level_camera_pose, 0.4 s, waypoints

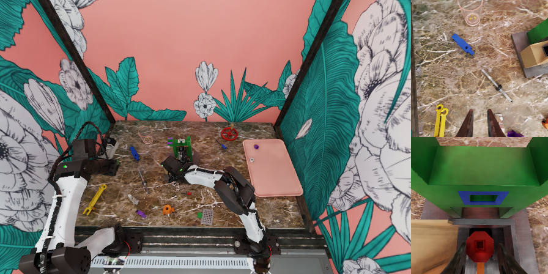R -106 840 486, -3 69 72, 100 0 5, 35. L -381 688 395, 10 82 56, 98 1 -18, 18. Camera 910, 1 78 63, 100 -2 0
R474710372497569572600500505035 L405672349510582556598501482018

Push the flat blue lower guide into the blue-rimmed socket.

R474704364496570572600501505035
